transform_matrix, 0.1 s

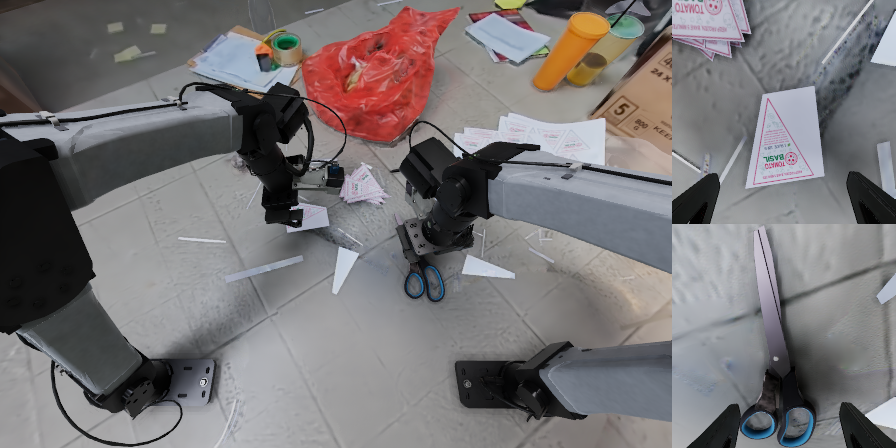R 231 -173 42, -2 -1 -100, 25 -97 0, 70. L 325 79 54, -2 -22 -98, -100 -2 3, 92. Camera 51 -6 552, 42 1 -91, 0 -100 -1
right matrix: 0.969 0.248 -0.016 0.231 0.247 -0.969 -0.005 -0.173 -0.017 0.001 -1.000 0.042; gripper: 0.070
left matrix: 0.029 -0.999 -0.020 0.325 -0.976 -0.024 -0.219 0.079 0.218 0.026 -0.976 0.054; gripper: 0.092

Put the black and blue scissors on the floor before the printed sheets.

right matrix: 0.968 0.249 -0.015 0.231 0.249 -0.969 -0.005 -0.173 -0.016 0.001 -1.000 0.042
left matrix: 0.001 -1.000 -0.017 0.329 -0.969 0.004 -0.246 0.069 0.246 0.017 -0.969 0.049
